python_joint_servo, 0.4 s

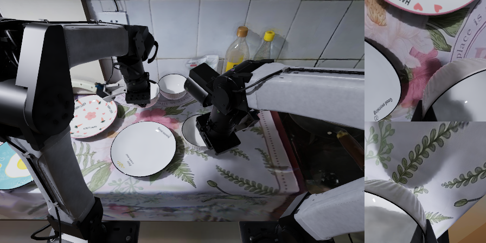R joints 41 82 57 -56 2 105, 207 -59 87, 14 7 -99, -89 -42 -16, 5. L joints -14 105 81 -57 -3 -109, 366 146 86, 17 1 -99, 98 8 17, 5. Camera -88 14 544, 64 1 -77, 0 -100 -1
right.servo_j([0.717, 1.427, 0.992, -0.975, 0.041, 1.838])
right.gripper.move(0.005)
left.servo_j([-0.245, 1.826, 1.412, -0.990, -0.046, -1.903])
left.gripper.move(0.005)

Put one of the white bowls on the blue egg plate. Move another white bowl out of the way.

right.servo_j([0.683, 1.442, 1.026, -0.995, 0.033, 1.805])
right.gripper.move(0.000)
left.servo_j([-0.209, 1.770, 1.378, -1.012, -0.041, -1.872])
left.gripper.move(0.000)
